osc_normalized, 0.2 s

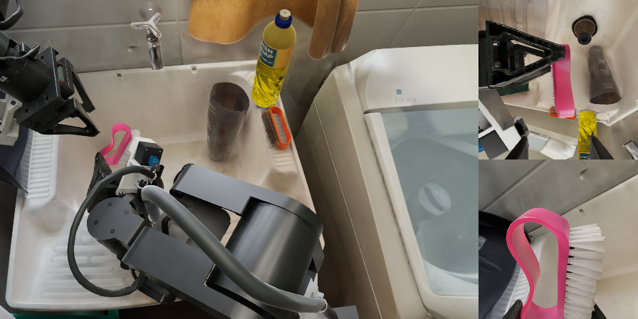R 325 112 331, 94 27 -18, 13 -82 -56, 47. L 341 128 438, 0 -46 -89, 96 25 -12, 45. Camera 36 -20 870, 45 -14 -88, -11 -99 10

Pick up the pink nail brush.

[0.000, 0.000, 0.000, -0.004, -0.002, -0.002, 0.93, -0.001, 0.002, -0.001, 0.005, 0.002, -0.003, 0.03]
